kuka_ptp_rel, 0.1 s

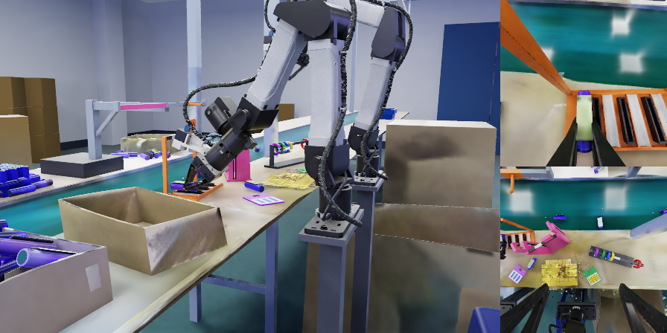R joints -13 77 97 -84 -6 -12, 272 -264 303, 45 1 -89, 1 -100 -1, 93. L joints -17 92 32 14 -17 -16, 364 163 31, 72 9 -69, 11 -99 -1, 18. Camera -165 1025 258, 39 -90 -18, -92 -39 0

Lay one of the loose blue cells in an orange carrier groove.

L: PTP_REL {A1 -0.04, A2 -0.11, A3 0.01, A4 -0.07, A5 -0.03, A6 -0.04}
L: GRIP(5.7)
